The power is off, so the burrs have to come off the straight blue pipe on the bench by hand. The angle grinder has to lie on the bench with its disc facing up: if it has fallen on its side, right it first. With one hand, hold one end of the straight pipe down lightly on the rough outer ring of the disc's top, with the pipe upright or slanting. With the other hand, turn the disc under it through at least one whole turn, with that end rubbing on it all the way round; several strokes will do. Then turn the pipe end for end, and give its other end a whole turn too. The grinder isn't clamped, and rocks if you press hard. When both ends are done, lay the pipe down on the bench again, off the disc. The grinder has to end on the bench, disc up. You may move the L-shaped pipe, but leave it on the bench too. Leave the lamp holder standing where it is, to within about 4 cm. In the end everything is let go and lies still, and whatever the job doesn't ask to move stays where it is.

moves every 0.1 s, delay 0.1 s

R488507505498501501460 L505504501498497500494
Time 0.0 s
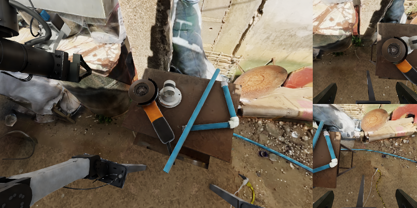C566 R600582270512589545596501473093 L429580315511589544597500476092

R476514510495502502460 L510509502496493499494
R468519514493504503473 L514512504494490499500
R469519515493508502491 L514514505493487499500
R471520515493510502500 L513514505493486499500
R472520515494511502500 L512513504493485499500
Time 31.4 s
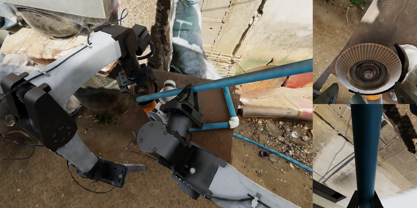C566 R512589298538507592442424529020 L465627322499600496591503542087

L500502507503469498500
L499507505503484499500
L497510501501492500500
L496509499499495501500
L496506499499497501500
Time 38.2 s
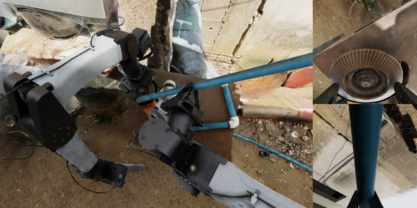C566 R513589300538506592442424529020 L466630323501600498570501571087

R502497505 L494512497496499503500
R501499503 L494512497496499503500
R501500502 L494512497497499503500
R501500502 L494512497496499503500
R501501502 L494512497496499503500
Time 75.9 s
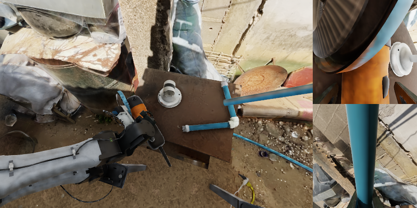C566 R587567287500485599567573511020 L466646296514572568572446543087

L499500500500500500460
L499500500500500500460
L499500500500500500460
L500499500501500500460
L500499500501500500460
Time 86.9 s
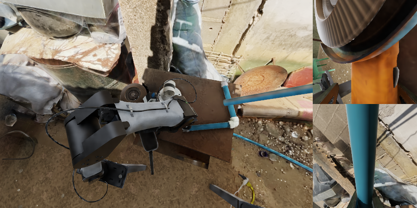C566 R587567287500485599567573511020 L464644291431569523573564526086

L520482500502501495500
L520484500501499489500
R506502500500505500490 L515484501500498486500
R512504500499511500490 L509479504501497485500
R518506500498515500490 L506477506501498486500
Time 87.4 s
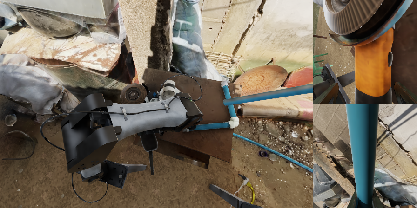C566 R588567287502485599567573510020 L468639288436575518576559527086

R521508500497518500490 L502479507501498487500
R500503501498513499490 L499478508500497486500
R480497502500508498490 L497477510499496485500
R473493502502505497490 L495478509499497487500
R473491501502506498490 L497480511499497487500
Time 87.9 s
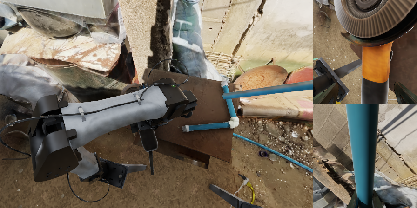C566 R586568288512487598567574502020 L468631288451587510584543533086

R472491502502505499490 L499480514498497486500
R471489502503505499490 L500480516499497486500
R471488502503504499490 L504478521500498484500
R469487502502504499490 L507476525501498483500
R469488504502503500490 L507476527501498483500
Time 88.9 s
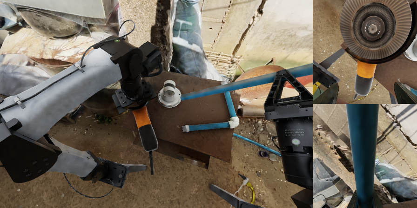C566 R552568293504486599568573508020 L465621302488599495587513547086

R465484503502500501490 L489489542503499488500
R464487504502500501490 L487494538503498493500
R463488505502500501490 L484499534502496498500
R467489504502500500490 L486500529503496500500
R467493504501500500490 L491499522504498501500
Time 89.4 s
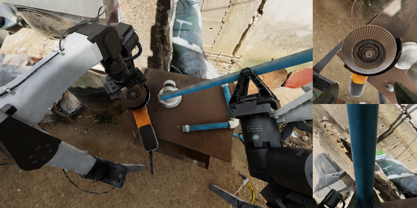C566 R535567295500485599567573511020 L458618314501600494584502555086

R464494505501500500490 L496497516504501502500
R472493504 L499497514504502502500
R474497504 L499497513504502502500
R473498505502500501490 L499497513503502502500
R468500506 L499497513503502502500
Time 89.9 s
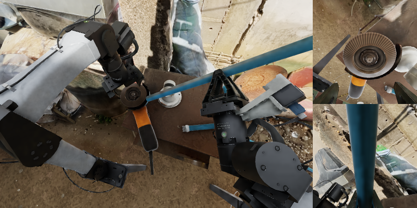C566 R523570298499486599567573512020 L457618315502600495583501556086

R470503506500500499490 L498498510503501502500
R475500504 L497500506502501502500
R480497502501500499490 L497500504
R483496501 L497500504
R485496501500499499490 L498500502
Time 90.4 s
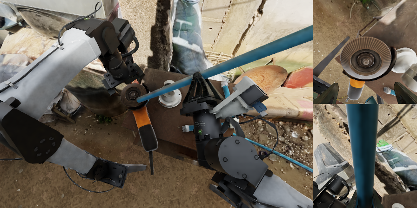C566 R514575300497487599568573512020 L457618318502600496584501555086

R486495501
R486494501
R486496501500499499490
R486496501
R487494500
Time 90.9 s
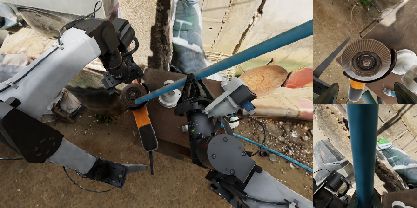C566 R511577301496488599569572511020 L457618318501600497584501555086

R488493499
R491492499
R493491499
R493490499
R493490499
R493490499
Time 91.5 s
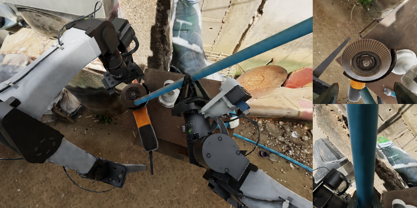C566 R509578301496489599569571511020 L457618318501600497584501555086

R495492499
R497495499
hold
hold
hold
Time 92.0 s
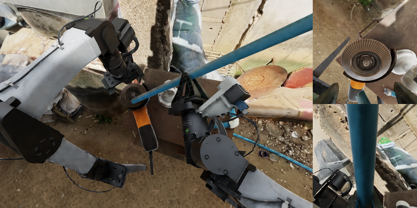C566 R507576301496487599569572512020 L457618318501600497584501555086

hold
R499501502500499500490 L500505500500492500500
R498501503501498501490 L500511500500485500500
R499507506 L499517498499478501500
R500512508 L497521494497475501500
R499517507500499500490 L496522494498473501500
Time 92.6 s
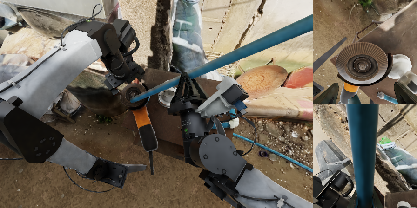C566 R507576302496486599568572513020 L458620320502600500576498565086

R501520506 L496522494498473501500
R503520505498500498490 L495521492498473502500
R504521504497500497490 L495518493498475502500
R505520503497500496490 L495514493498479502500
R505518503497500497490 L495511493497486502500
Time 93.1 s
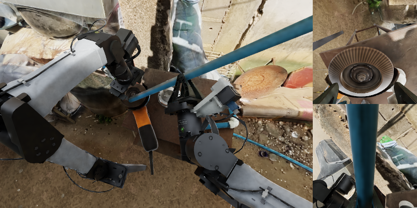C566 R505579303495485599567573514020 L457628320502600500553498585086

R506516502497500497490 L494512492496492502500
R506515502497500498490 L495513491496495502500
R506515502498500498490 L495515490495497502500
R506515502498500498490 L496516490494498503500
R505512502 L496513491495498502500
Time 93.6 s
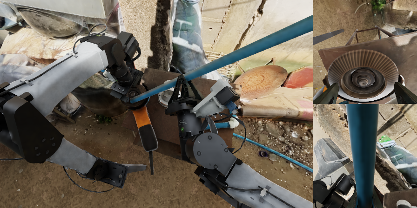C566 R506581303496486599569572513020 L457630320501600500546500589086

R502507501 L496512492495499502500
R500504500 L496510492496499502500
R500503500 L497510492496499502500
R499503500 L497510492496499502500
R499502500 L496510492496499502500
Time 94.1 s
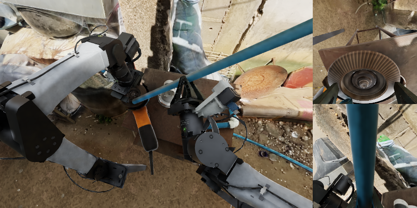C566 R507582304496487599568572512020 L457630319501600499545501589086

R499502500 L496510492496499502500
R499502500 L496510492496499502500
R499502500 L496510492496499502500
R499502500 L496510492496499502500
R499502500 L497510492496499502500
R499502500 L497510492496499502500
R499502500 L496510492496499502500
L496510492496499502500
R498502499 L496510492496523502500
R497503499 L496510492495546502500
R498503499 L496510492495567502500
R500502500 L496510492495577502500
R502502500 L495510492495576502500
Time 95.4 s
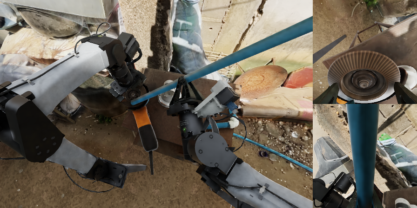C566 R506583303493487599568572514020 L457630319501600498576500566086

R503501500499503499490 L495510492496572502500
R503501500499503499490 L495510493496551502500
R503500500499503499490 L494510493496532503500
R504500500499503498490 L496495494498517502500
R504500501500503498490 L497483495499509502500
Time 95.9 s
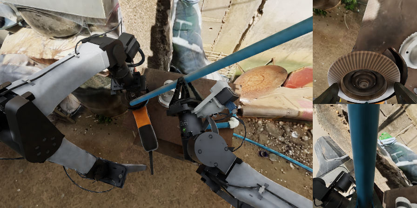C566 R505583303493487599567573514020 L458630319500600498600500506086

R504498501500503498490 L498474498501506501500
R503499500500502498490 L502474506505504499500
L503479509506479498500
R501498500 L502484506505455499500
L502485505505435499500
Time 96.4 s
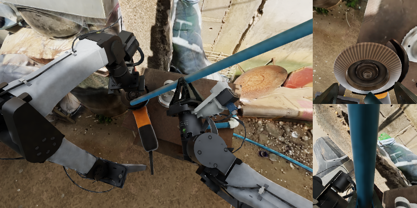C566 R506583303494487599567573513020 L457627317498600495600502510086

L502486505505425499500
L501486505505420499500
L501486505505417499500
L502486505505438499500
L502486505505460499500
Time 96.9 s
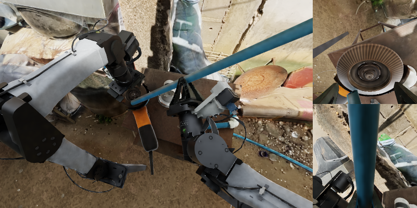C566 R506583303494487599568572514020 L457627317500600495556504583086

L501493505505479499500
L501499506505489499500
L500504504504494499500
L498507499502497500500
L498503498
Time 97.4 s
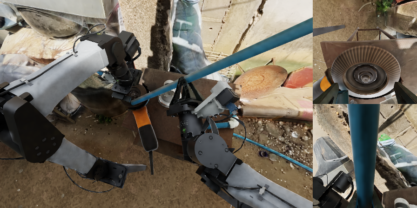C566 R506583303494487599568572514020 L457629318501600498533502595086

L498501498
L498502498500499500500
L498505497499500501500
L498507495498500501500
L497510494497500502500
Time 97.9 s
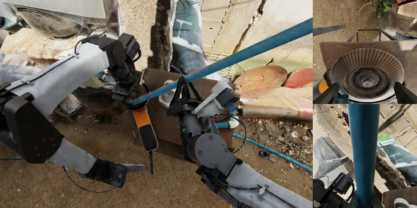C566 R506583303494487599568572513020 L457630318501600498532501595086

L497510495497500502500
L497510495497500502500
L497510495497500502500
L497510495497500502500
L497510495497500502500
L497510494497500502500
L497510495497500502500
L497510495497500502500
L497510495497500502500
L497510495497500502500
L496510495497500502500
L497510495497500502500
L497510494497500502500
L497510495497500502500
L497510495496523502500
L497510495496547502500
L497510494496567501500
L497510494495578501500
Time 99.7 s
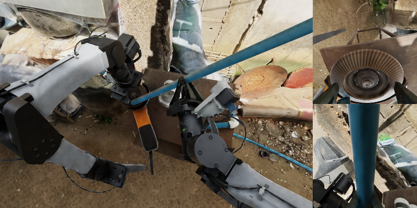C566 R506583303494487599568572514020 L457630318500600499552501586086

L498510494495583501500
L498510494495585501500
L498510494495569501500
L498510493495553501500
L498510493495533501500
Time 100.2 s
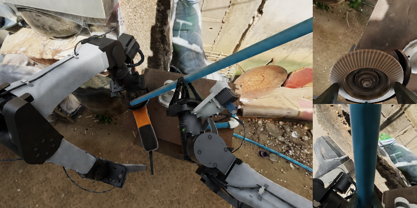C566 R505583303494487599568572514020 L457630318499600499599501513086

L498510493496520501500
L499495496497511501500
L499483497499507500500
L501474501501505499500
L504475507504503498500
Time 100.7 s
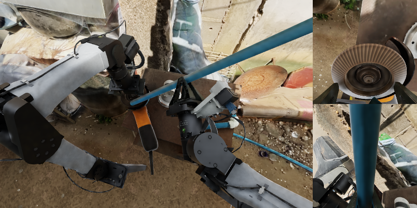C566 R505583303494487599568572514020 L456629316497600495600502493086

L505480509505479498500
L503486505504455498500
L502488505504435498500
L502488505504425498500
L503488504504422498500
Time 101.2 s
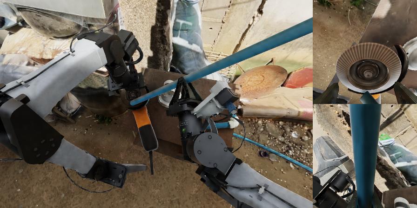C566 R505583303494487599568572513020 L457627317498600496595503531086

L503488504504422498500
L503496505504444498500
L502502505503466498500
L501507503502483499500
L500510498500492500500
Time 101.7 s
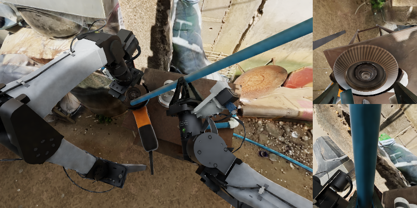C566 R506583303494487599568572513020 L457627319501600499551501586086

L500507498500496500500
L499505498
L498505497499499500500
L498507496498499501500
L498507496497499501500
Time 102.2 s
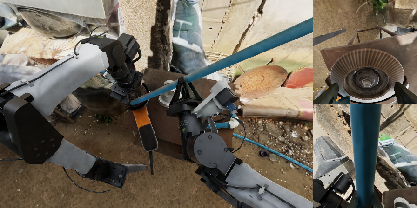C566 R506583303494487599568572513020 L457630318500600498547501588086

L498510495496499501500
L498510495496500502500
L498510495496500501500
L498510495497500501500
L498510495497500502500
L498510495496500502500
L498510495496500502500
L497510495497500501500
L497510495496500501500
L498510495496500502500
L498510495496500502500
L498510495496500502500
L498510495496500502500
L498510495496500502500
L498510495496500502500
L497510495496523501500
L497510495496547501500
L498510494495567501500
L498510494495578501500
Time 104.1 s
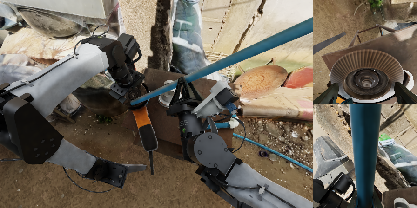C566 R506583303494487599569571513020 L457630318500600499565501576086

L498510494495579501500
L498510494495578501500
L498510494495556501500
L498510494495536501500
L498510493495519502500
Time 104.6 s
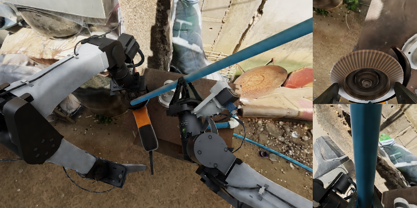C566 R506583303494487599569571513020 L457630318499600499600501505086

L498510493495511502500
L499495496497506501500
L499483498499505500500
L501473501501503499500
L504474507504502498500
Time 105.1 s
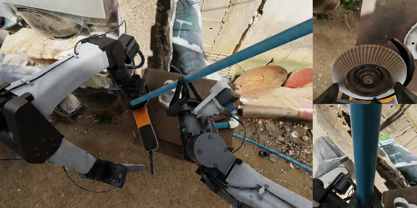C566 R506583303494487599569572513020 L456630316497600495600503493086

L505478511506477497500
L504484508505454498500
L503486506505433498500
L504486507505423498500
L504486507505421498500
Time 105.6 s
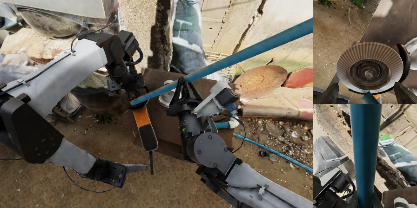C566 R506583303494487599569572513020 L456627317498600495595503531086

L504486507505422498500
L504494507505444498500
L504500507505465498500
L503505505504482498500
L500508501502490499500
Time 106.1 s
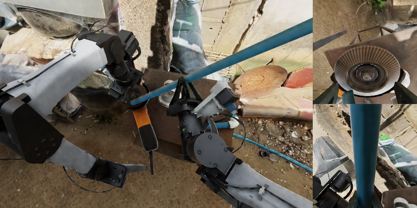C566 R506583303494487599569572513020 L457628318500600498552502585086

L500504500501494499500
L500501499500496500500
L500502499
L499505498499497500500
L499507497498498501500
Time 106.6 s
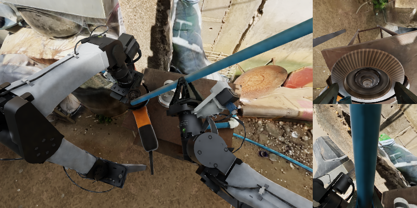C566 R506583303494487599569572513020 L457630318500600498548502588086

L498510496497498501500
L498510496497498501500
L498510496497498501500
L498510496497498501500
L498510496497498501500
L498510496497498501500
L498510496497498501500
L498510496497498501500
L498510496497498501500
L498510496497498501500
L498510496497498501500
L498510496497498501500
L498510496497498501500
L498510496497498501500
L498510496497498501500
R500503500 L498510496497521501500
R500505500 L498510496497545501500
R500505500 L498510495496565501500
R500504501 L498510495496575501500
R500503501 L498510495496577501500
R500503501 L498510495496576501500
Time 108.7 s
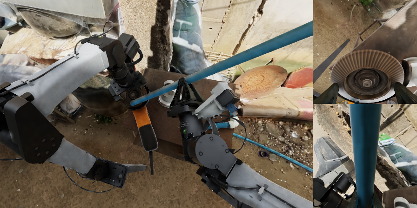C566 R506583303494487599568572514020 L457630318499600498588501547086

R500503501 L498510495496555501500
R500502502 L498510494496534501500
R500502502 L498510494496517501500
R500502502 L498510494496509501500
L499495497498505501500
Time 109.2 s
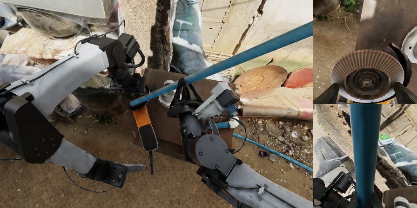C566 R506584303493487599567572514020 L457630318499600498600501495086

L500483498499503500500
L502473502501502499500
L504474507504501498500
L506479511507477497500
L504485508505453498500
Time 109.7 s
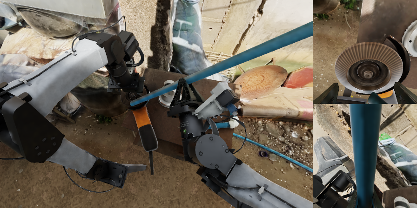C566 R506584303494487599567572514020 L456627317497600495600503494086

L504486507505433498500
L504486507505423498500
L504486507505422498500
L504486507505423498500
L504494507505444498500
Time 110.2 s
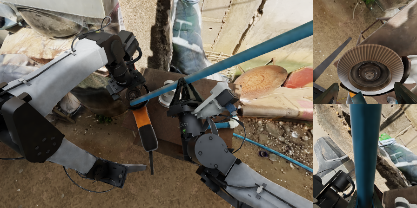C566 R506584303494486599568572514020 L456627317498600495577504564086

L504500507505465498500
L503504505504482498500
L501507501502490499500
L501503500501494499500
L500502499501496500500
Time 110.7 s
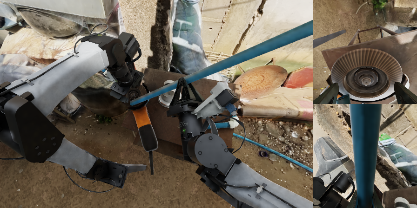C566 R506584303494486599568572514020 L457630318500600498549502587086

L500503499500497500500
L499505498499497500500
L499508497498497501500
L499510496497498501500
L498510496497498501500
L498510496497498501500
L499510496497498501500
L499510496497498501500
L499510496497498501500
L499510496497498501500
L499510496497498501500
L499510496497498501500
L499510496497498501500
L499510496497498501500
L498510496497498501500
L499510496497498501500
L499510496497498501500
L499510496497498501500
L499510496497522501500
L499510496497545501500
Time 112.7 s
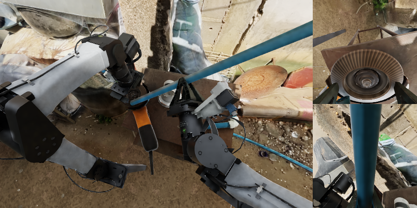C566 R506584303494486599568572514020 L457630318500600498549502587086

L498510495496565500500
L498510495496576500500
L498510494496578500500
L498510494496576501500
L498510494496555501500
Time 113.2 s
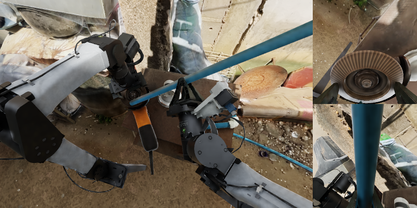C566 R506584303494487599568572514020 L457630319499600498595501530086

L498510494496534501500
L498510494496517501500
L498510494496509502500
L499495496498505501500
L499483498499503500500
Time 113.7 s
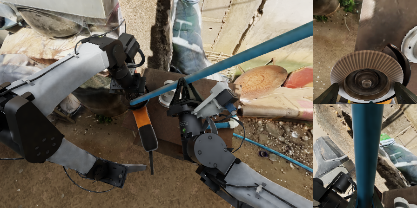C566 R506584303494487599568572514020 L457630319499600498600501495086

L501474501501502499500
L504474507504502498500
L506478511507477497500
L504484508505454498500
L503485507505433498500
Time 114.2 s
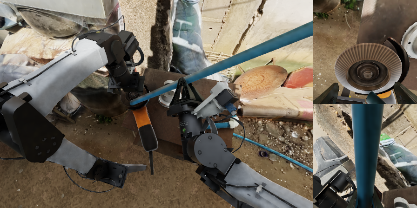C566 R506584303494487599568572514020 L457627317498600495600502501086

L504485507505423498500
L504486507505423498500
L504486507505426498500
L504493507505448498500
L504500507505468498500
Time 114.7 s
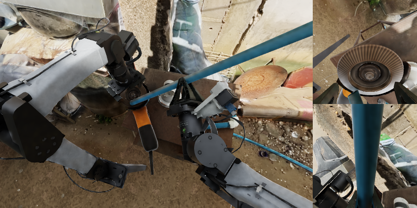C566 R506584303494487599568572514020 L456627317499600495567504574086

L503504506504483498500
L500507501502490499500
L500503500501494499500
L500502499500496500500
L500502499
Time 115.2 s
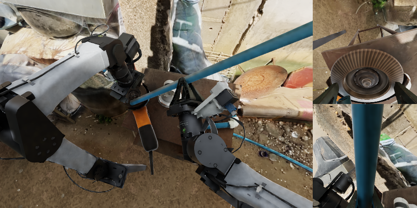C566 R506584303494487599568572514020 L457630318500600497552502586086

L499505498499497500500
L499508497498498501500
L498511496497498501500
L498510496498498501500
L498510496498498501500
L498510496497498501500
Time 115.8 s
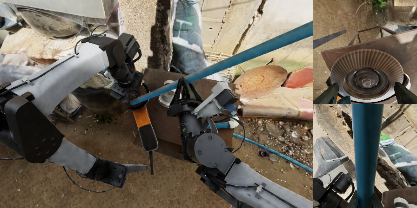C566 R506584303494487599568572513020 L457630318500600498551502586086

L498510496497498502500
L498510496497498502500
L498510496497498502500
L498510496497498502500
L498510496497498502500
L498510496497498502500
L498510496497498502500
L498510496497498502500
L498510496497498502500
L497510497497498502500
L497510497497498502500
L498510496497522501500
L498510496496545501500
L498510496496565501500
